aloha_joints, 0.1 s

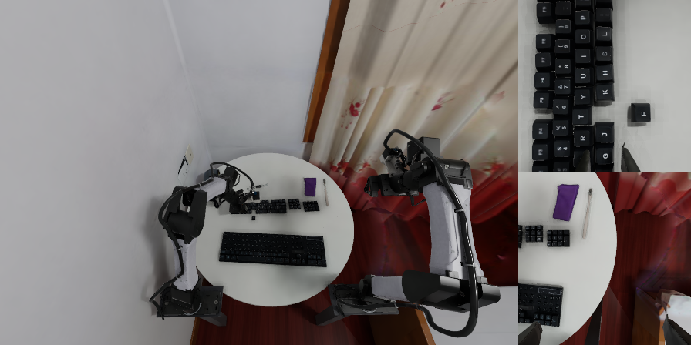R joints -12 77 99 -85 -7 -12, 275 -347 319, 46 2 -89, 3 -100 -1, 92. L joints -16 119 80 -43 28 72, 375 124 37, 0 -48 -88, -100 0 0, 21. Camera -127 53 883, 65 1 -76, -1 -100 -2
[-0.275, 2.077, 1.399, -0.752, 0.490, 1.263, 0.23, -0.214, 1.350, 1.721, -1.479, -0.114, -0.209, 1.00]

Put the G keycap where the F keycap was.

[-0.263, 2.084, 1.386, -0.735, 0.511, 1.273, 0.23, -0.214, 1.350, 1.721, -1.479, -0.114, -0.209, 1.00]
